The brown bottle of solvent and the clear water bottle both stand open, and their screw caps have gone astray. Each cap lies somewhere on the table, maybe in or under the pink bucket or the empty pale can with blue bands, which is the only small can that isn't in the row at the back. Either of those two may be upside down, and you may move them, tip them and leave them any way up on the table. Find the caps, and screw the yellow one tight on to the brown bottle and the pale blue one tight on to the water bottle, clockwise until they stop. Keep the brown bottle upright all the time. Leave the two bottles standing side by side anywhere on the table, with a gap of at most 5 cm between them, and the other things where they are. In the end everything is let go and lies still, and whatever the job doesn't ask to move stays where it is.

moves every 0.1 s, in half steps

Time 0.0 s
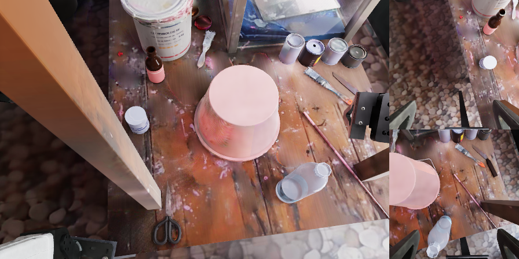C567 R577605300508587549599500485094 L424605318505588547599501488094

R490500517506490500476 L512502507502510499486
R480500532511478501476 L525504516504520499486
R468516548512458497477 L552514530506542500478
R457530557511442495489 L576524542508560500485
R450548567512426492494 L600538547506578498486
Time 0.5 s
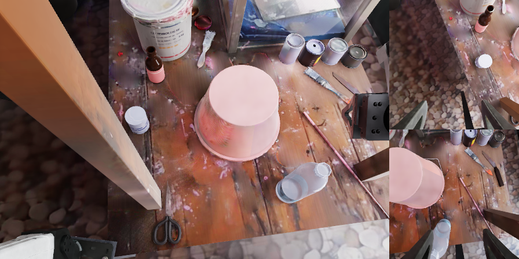C567 R573609305500586551600498503060 L430608321512588546596502471065

R446558577514416490500 L613546548503586497494
R446562583518412491500 L622550546505592496500
R443560588523408494500 L626552543507594494500
R446558583530408496500 L629552540508594492500
R446556577534408497500 L631552539509594489500
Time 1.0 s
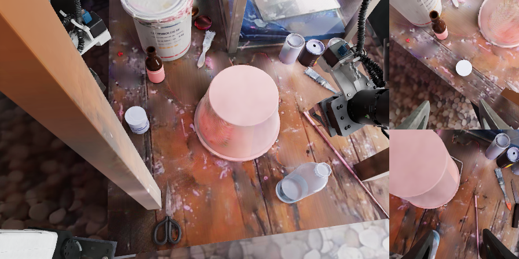C567 R565625317479584549586492551060 L451620329534589531568500427061

R449556566539412498500 L634556536508594485500
R452554559541414497500 L634554534510594483500
R459552548544422494500 L636550534513592478500
R463548541545430492500 L638540535516592475500
R469544529547436489500 L633534530515584471500
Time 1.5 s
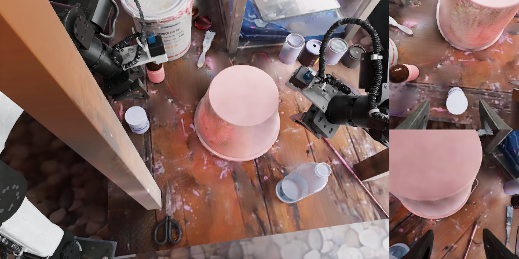C567 R560639323461579548558480579060 L472635335548587509525496403061

R473540522547442489500 L625534524511578472500
R478538516543450490500 L606532510505568472500
R480536512537456492500 L595530499499562473500
R484524511529466494500 L584526490493554475500
R488516508520476497500 L578526481489552476500
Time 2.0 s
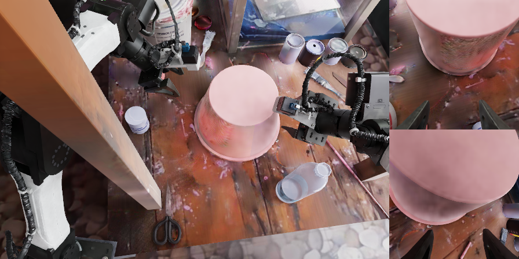C567 R557649324454573550532461586060 L492645342558581492485501401061

R491508506513484501500 L571524479488546478500
R492504502507490504500 L565522480488540480500
R495510495499494504500 L551514480489530482500
R497516488493496504500 L538506479489522484500
R497514488493496504500 L522498475489514489500
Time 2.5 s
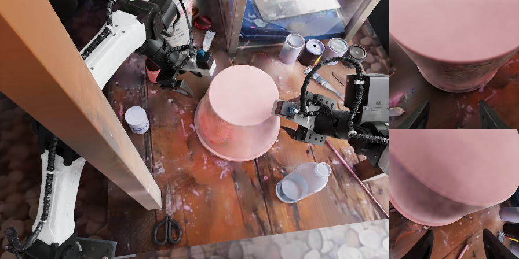C567 R556650324453571552528457586060 L503652345561577481465504406061

R497512488493496504500 L515494477489510491500
R497512488493496504500 L514494484492508492500
R497512488493496504500 L516496489495506491500
R497512488493496504500 L515498488494506491500
R497512488493496504500 L515500486492506492500
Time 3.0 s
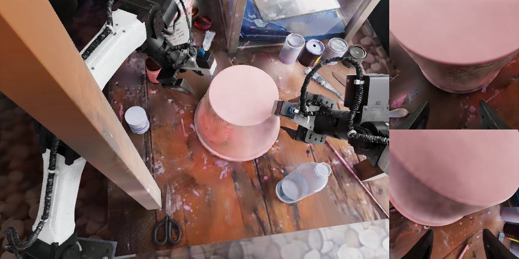C567 R556651324452572551527457586060 L503651345562576481464506407061

R497512488495496504500 L512500484492506492500
R497508490495498504500 L512500484492506492500
R498506492 L514500484492506492500
R498504494 L512500484492506492500
R499504496 L512500484492504492500
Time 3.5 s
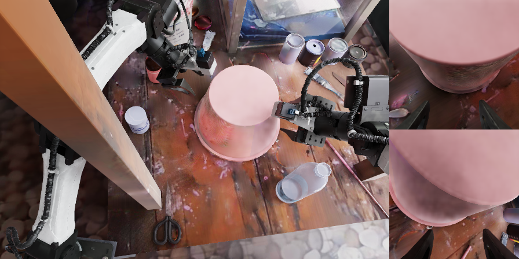C567 R556651323451572550527458587060 L503651345562576481464507407061

R499504496 L512500484492504492500
R499504496 L514500484490504492500
R499504496 L512500482490504492500
R499504496 L512500482490504494500
R499504496 L512500482490504492500
R499502496 L512500482490504492500
L512500482490504494500
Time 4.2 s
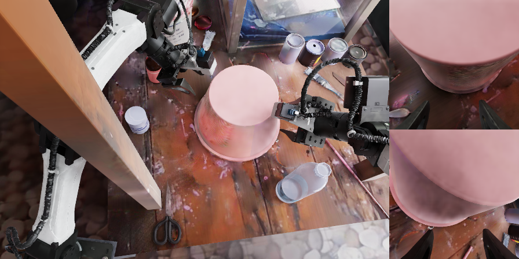C567 R556652323451572549527459587060 L503651346562576482464507407061

L512500482490504492500
L512500482490504492500
L512500482490504494500
L512500482490504494500
L512500482490504492500
L512500482490504492500
L512500482490504492500
L512500482490504494500
L512500482490504494500
L510502483490504494500
L510502483490504494500
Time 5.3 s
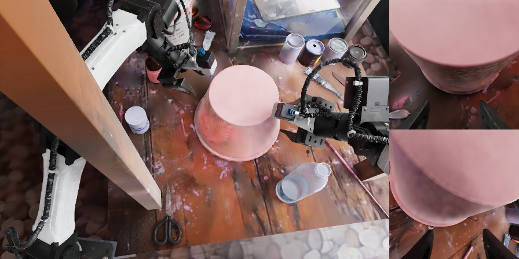C567 R556652323451572549527460587060 L504651346563576481464507407061

L510502485490504494500
L508502485491504496500
R501498510504500499500 L520504490496504493500
R499498519508500500500 L530504496501504489500
R493502527510500499500 L536510494501504489500
R488506532512500499500 L534516489498504492500
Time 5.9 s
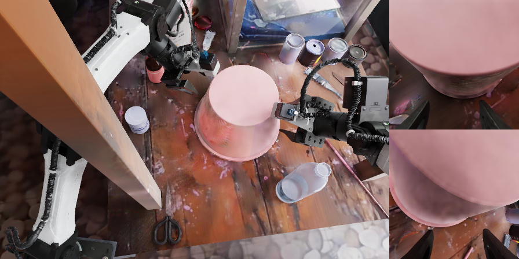C567 R556653323451572549527460587060 L507652346564575482462510408061

R481508530513500501500 L533512483494504493500
R480506526511500501500 L532510479492502492500
R473498522511498503500 L530508473489502491500
R468490521511494503500 L531504469487504491500
R465482518512492507500 L539488467489506489500
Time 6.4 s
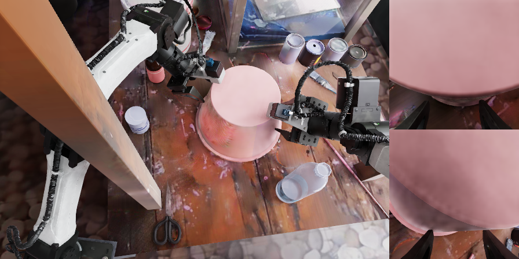C567 R554655325450571549527459587060 L510656344564574480461509409061

R459478517513490509500 L546480463489508484500
R452474515515486510500 L553478459489510482500
R446472515515484510500 L562478452489512482500
R437472513515482510500 L557476449490512480500
R428470511515480510500 L552474447492510477500
R414474505513474509500 L531474440491504474500
R400476498511470509500 L512468439493498473500
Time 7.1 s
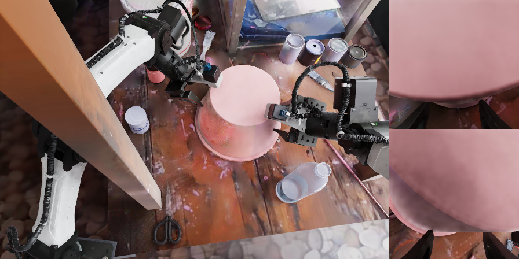C567 R552655324450572548525458587060 L508658341565574481462509408061

R384476492509466510500 L493460438494494471500
R376478486506462509500 L480458435492492469500
R394476490507468511500 L502456446492498471500
R394478485505466511500 L500452446494498469500
R393478479503466510500 L495454443494496469500
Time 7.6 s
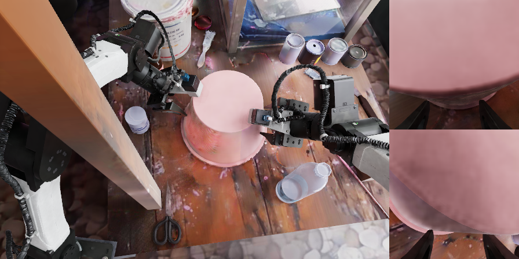C567 R543656322448573544516459590060 L496658335569571487473509404061

R397480480503468510500 L500454446494498471500
R392482476503466510500 L491454444492496471500
R391482474500464508500 L487454445494496469500
R400482475501466510500 L495456452494498471500
R395482473501466510500 L489454451494496471500
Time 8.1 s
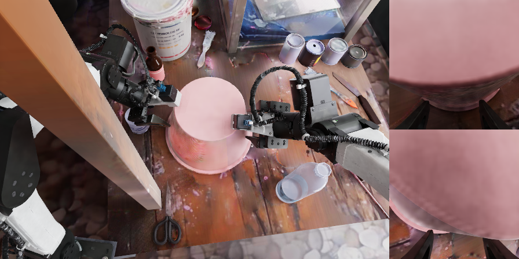C567 R534656320446575537507460591060 L486658327572569492482508402061

R395480471501466510500 L486456450497496472500
R391478472501464510500 L482458449495494472500
R395478473503466512500 L488456456497496474500
R413470478504470514500 L507452463495502474500
R424464479504474514500 L518450466493504475500
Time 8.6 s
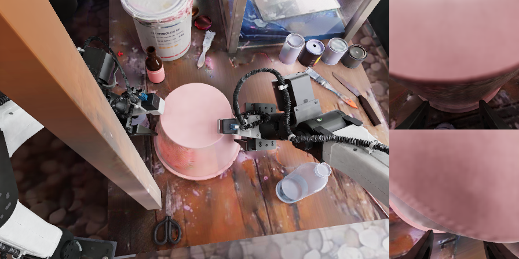C567 R526657318444576532500461592060 L478658322575567497490506401061

R431452482504476514500 L523440463488506478500
R433442483504476515500 L523430454482506478500
R434428485507476517500 L524416458485506477500
R437416490511478518500 L525404468490506478500
R439408496513480519500 L527400476494506477500
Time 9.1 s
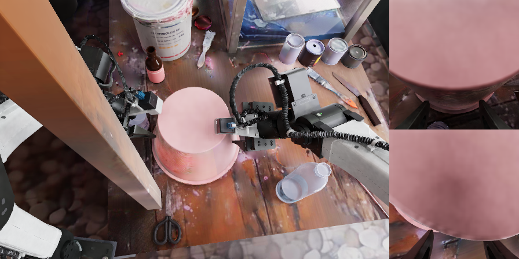C567 R524653316444578528497465594060 L478653319575565493490501400061

R442404501517480518500 L526404482498506478500
R446410500517482518500 L524418483499506480500
R449418502519484518500 L523428485501506481500
R452428500519484516500 L521438486500506484500
R452430500519484516500 L521444486502506483500
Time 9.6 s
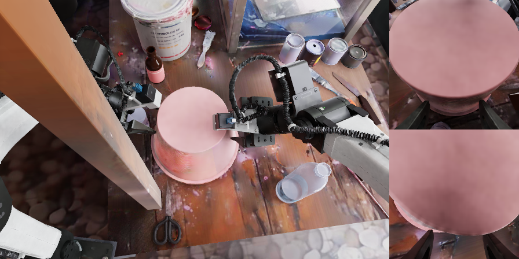C567 R523649317442577527496465594060 L478648319577563493490501401061

R452426505521484517500 L523446492506506484500
R449424510524484518500 L522448496508506483500
R447422512526484520500 L523448500510506483500
R447424512526484520500 L523448500510506483500
R447424512526484520500 L522448498510506483500
R447424510526484520500 L522448498510506483500
R447424512526486520500 L522450498508506483500
R447424512526484520500 L522450498508506483500
R449424512526484520500 L522450496508506483500
R447424510526484520500 L522450496508506483500
R447424512526484520500 L522450498508506483500
R447424512526484520500 L522448498508506483500
R447424512526484520500 L522450496508506483500
R447424512526484520500 L522448498508506483500
R447424512526484520500 L522450498510506483500
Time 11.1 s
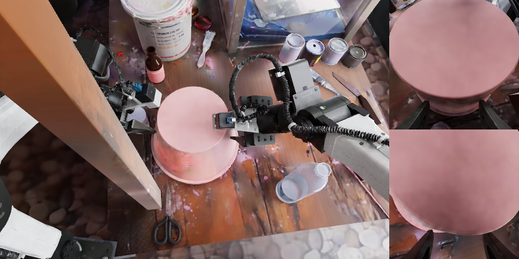C567 R522649317442577527496465593060 L478647319577563493490501400061

R451426511524486518500 L522450496508506483500
R451428509524486518500 L522450496508506483500
R451430509524486518500 L524450496508506483500
R453432509524488518500 L524450496508506483500
R453432509524488518500 L524450496508506483500
R471456500513492511500 L516464498508504490500
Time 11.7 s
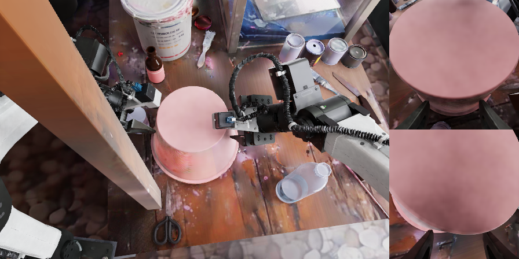C567 R522648317441576527495464593060 L478647319577563493490501400061

R489482491502494501500 L508480500505502496500
R501498487495498497500 L505492503504502499500
R514512484490502494500 L501502504502500501500
R521508484483510498500 L502500508504498501500
R527504484478518502500 L505498509506498498500
R539500490463538508507 L505496511506496498500
R544496492452554513507 L505494509506494498500
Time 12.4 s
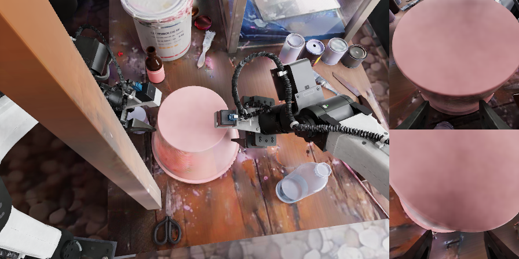C567 R524649315441577524503473596065 L478647321577563495491504400061

R550490501441576518507 L503494503504494499500
R548484508435590522500 L502492499502494499500
R542482511432596523500 L501488496
R541482512430598523500 L503484495
R538488510430598523500 L502484493
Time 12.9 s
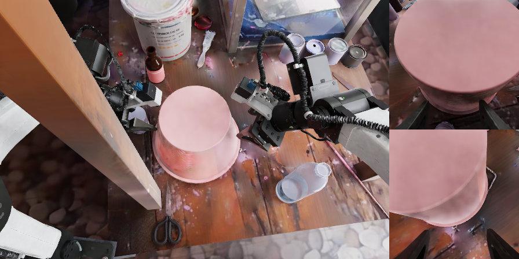C567 R530648316442578523547509588069 L478649321577563497493504400061

R538500508425598522500 L502484493
R535508505423598521500 L501486487498498501500
R535514507423598521500 L501486479494498500500
R531524506420598520500 L501486479494500500500
R531534506418598518500 L501486481
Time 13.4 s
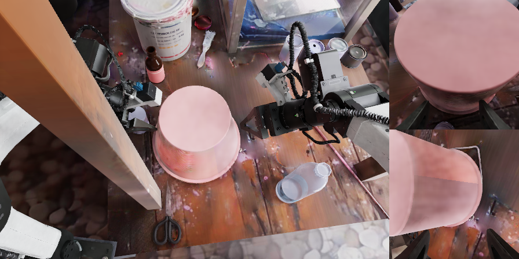C567 R535649317443579521581550532069 L478649321577563497494503400061

R524538504418598518500 L502484483
R519538503420598518500 L502484483
R516540504419598516500 L502484483
R513546503421598515500 L502484483
R511552509425596512500 L502484483
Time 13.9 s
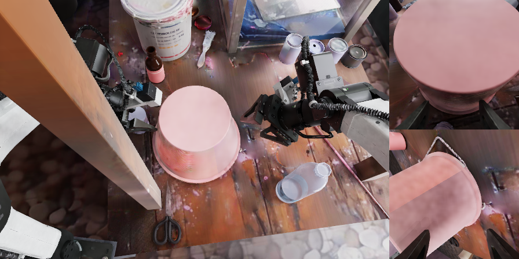C567 R535653316443580515575559469069 L479648321577563497494503400061

R509552516432594510500 L500486485
R502556524442592507500 L499490490
R498562530447590504500 L500496494
R497566528452588499500
R492572523453584494500
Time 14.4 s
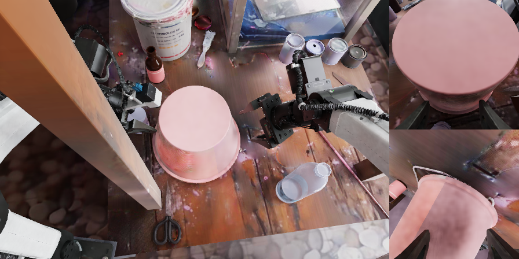C567 R533660319444581516536541417069 L479647319577564496493502400061

R493570514459574493500
R497568511462568492500
R506558509472552489500
R510550508480540489500 L500498500
R506540507489526489500 L505498503502498499500
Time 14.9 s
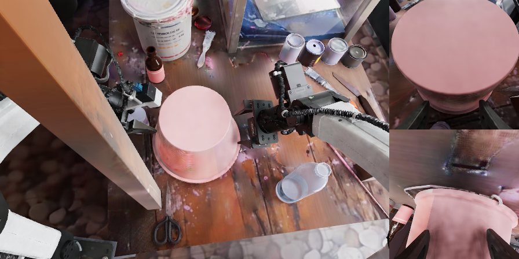C567 R528665320447583516509525404069 L479647319577564496494501400061

R499536504492516488500 L507496504
R493532504495510489500 L512496505505500496500
R491528505497506490500 L512496507507502496500
R482522503499502496500 L516498504507504494500
R471516502500498500500 L521496501504506493500
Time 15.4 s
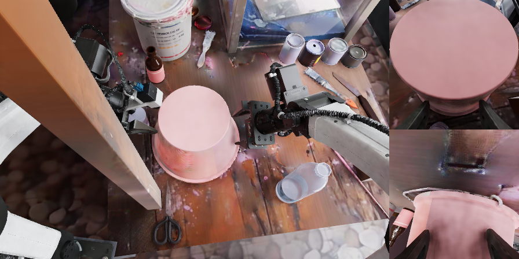C567 R527666320448584516507523403069 L479646319577564496494501400061

R458510499501494504500 L527496499506508490500
R448506498502492508500 L532496495505510488500
R443504497503490510500 L535496492503510489500
R436500495503488512500 L537496492503512489500
R436498495504488514500 L540494487500512492500
R436496495504488515500 L541490485498510492500
R439494496505488519500 L546486479495510495500
R439492496506488521500 L549480476491510498500
R443490495506488523500 L555476473489512499500
R445488496507488527500 L560470469487512497500
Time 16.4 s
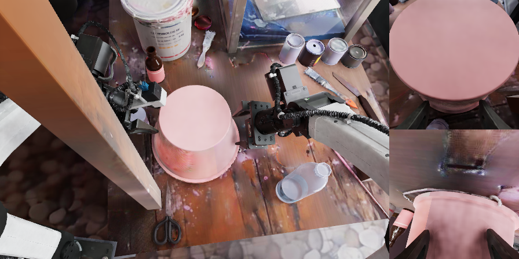C567 R528667319448584516507522403069 L480645318573569496496499400061

R445486496508488529500 L564468468488512495500
R446480500510490530500 L566468468490514494500
R445474505513490532500 L566472470490514492500
R445472505513490532500 L566474470491516490500
R443470503512488530500 L562482471491516490500
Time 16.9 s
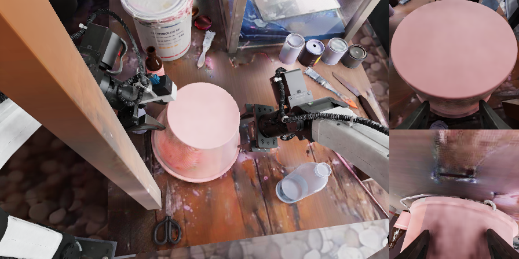C567 R530669318446583516504521402070 L484640318570571497497498400061

R441468504512488528500 L556488470493518489500
R439468504513488525500 L550494472493518489500
R438468502513488525500 L546500471493518489500
R441472497509488525500 L548498477494518487500
R444476492506488521500 L551496482498518484500
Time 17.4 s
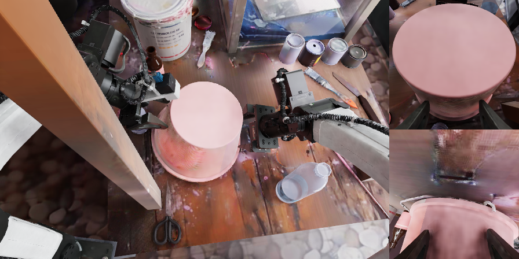C567 R530669318446582516504521402070 L486638318570571497497499400061

R444476492506488521500 L551496482498518484500
R444476492506488521500 L551496482498518484500
R444476492506488521500 L549498481498518486500
R444476492506488521500 L549498481498518486500
R444476492506488521500 L549498481498518486500
R444476492506488521500 L549496481498518486500
R444476492506488521500 L549498481498518486500
R444476492506488521500 L549498481498518486500
R445474496506488523500 L551496482498518486500
R448472500509488525500 L554496483498518486500
R456472508509488526500 L563492489498516486500
R463470516512488530500 L571488495498516484500
R479474520509488526500 L586486510501518479500
R494478524507490525500 L594490524501518475500
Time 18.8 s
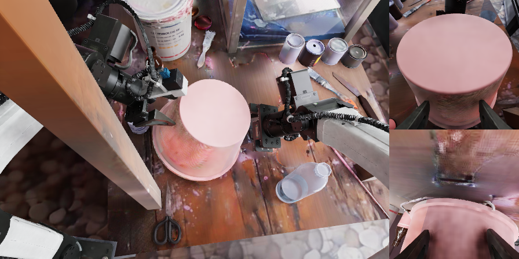C567 R532669319443581516502521402070 L491634319573568496494501400061

R507484533503490520500 L597502536498516471500
R514488538500490515500 L595514545497514472500
R521490546501492510500 L591526554496512476500
R523490548503492510500 L588532557496510478500
R528490548502494508500 L588538557497510480500
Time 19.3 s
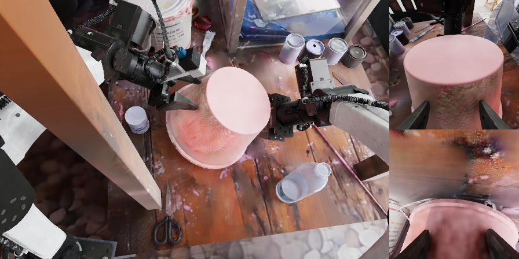C567 R540668327441579516500520402070 L504630327583555492489502401061

R525490547502492508500 L587540555497508480500
R525492547500494506500 L589542554495508481500
R527494547500494506500 L589546553495508483500
R527494547500494506500 L589550553493508483500
R527494545497494505500 L589552553494508485500
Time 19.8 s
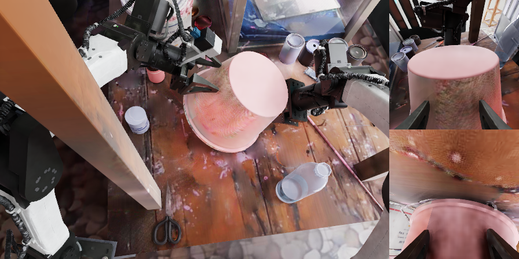C567 R551668338441579517499520402070 L515629337590542489487502401061

R526496543497494505500 L590554550492508486500
R525498539495494505500 L591554546492508486500
R525498537495494505500 L593556543492508486500
R519498532495494505500 L589558538492508486500
R505500519495494505500 L575558525493508489500
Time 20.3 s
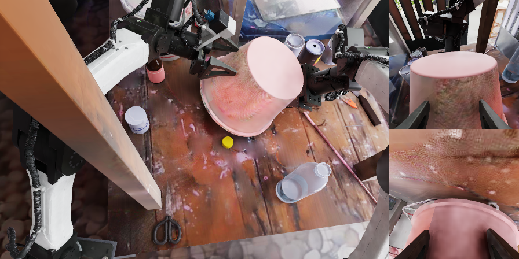C567 R561668348443580519497521402070 L526629348594530487486502401061

R497500513495494505500 L569562517492508494500
R493500512495494505500 L565564511493506496500
R493500514495494505500 L565566511493506498500
R488500509495492505500 L559566505494506500500
R483502507495494505500 L556570501494506502500
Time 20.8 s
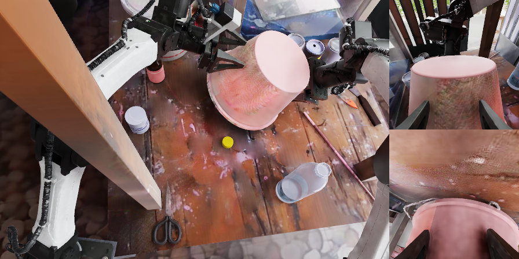C567 R566667353443580520496522402070 L530629352596525486485501401061

R481502505497494505500 L553572498494506502500
R480502503498494507500 L553574496495506504500
R478502502498494507500 L550574493495506504500
R475504501498494507500 L547576491495506505500
R474502505499494504500 L544580488492504508500
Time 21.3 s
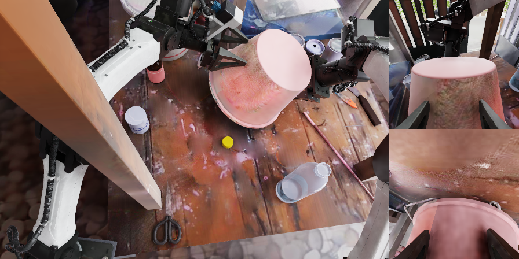C567 R567667354443580521496522403070 L531628354596523485485501401061

R476502511503494503500 L542584487491504511500
R476502513505494503500 L541586485489504511500
R476502511503494503500 L541586485489504511500
R476502511503494503500 L541586485489504511500
R476502511503494503500 L541586485489504511500
R476502511503494503500 L541586485489504511500
R475502509503494503500 L541586485489504511500
R475502509503494503500 L541586485489504511500
R475502509503494503500 L541586485489504511500
R475502509503494503500 L541586485489504511500
R476504504499494504500 L540590487487502514500
R477506500497494503500 L538594488488502516500
R482510496492494500500 L536600488487500520500
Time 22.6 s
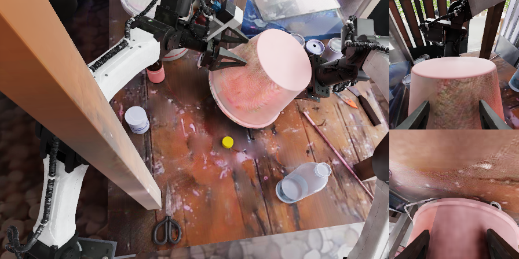C567 R567667354443580520497522403070 L531628354596523485485501401061

R486512493489494499500 L533606491485498523500
R489514497489494497500 L531610494488496524500
R493516498488494495500 L529614498490494525500
R496516499490494494500 L527616501492494525500
R496520499490494494500 L526620503492494525500
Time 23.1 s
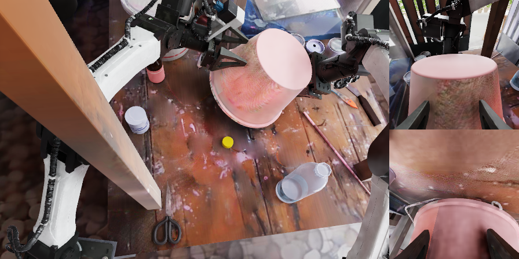C567 R568667356445582518499521402070 L531629354596527487487500401061

R498522499490494494500 L522620506492492525500
R498524501488496495500 L521622507494492524500
R499524496488496495500 L515622508494492524500
R498526494488498495500 L509622510496492524500
R497526488488498495500 L503622512496492524500
